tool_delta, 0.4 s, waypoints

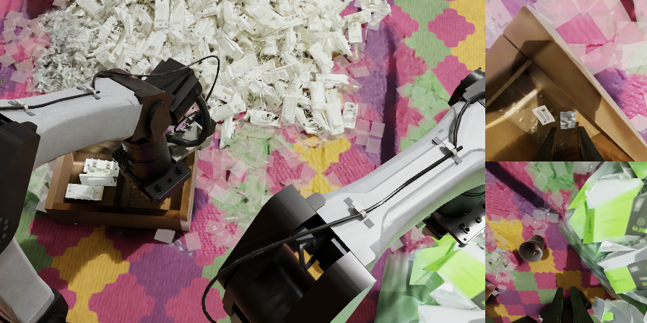R 225 688 279, -2 100 -1, 62 0 -78, 9. L -128 837 398, 1 100 1, 71 0 -70, 22. Camera 870, 0 88 47, 100 0 0

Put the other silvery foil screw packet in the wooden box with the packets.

R500500500500500500499 L498501507499497500499
